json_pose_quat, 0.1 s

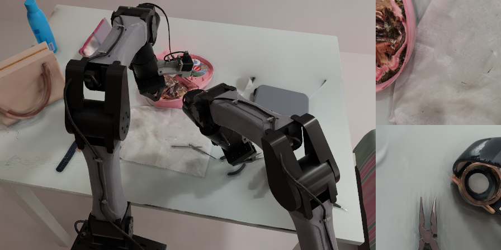R 309 -4 59, 29 -48 -83, -82 -57 5, 41. L 371 268 125, 7 -11 -99, -82 -57 0, 21. Camera -188 -3 843, 55 18 -81, 30 -95 -1
{"right": {"position": [0.309, -0.004, 0.059], "rotation": [0.154, 0.851, -0.435, 0.249], "gripper": 0.041}, "left": {"position": [0.371, 0.268, 0.125], "rotation": [0.030, 0.883, -0.464, 0.058], "gripper": 0.021}}

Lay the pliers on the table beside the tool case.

{"right": {"position": [0.322, -0.005, 0.052], "rotation": [0.131, 0.855, -0.434, 0.253]}}
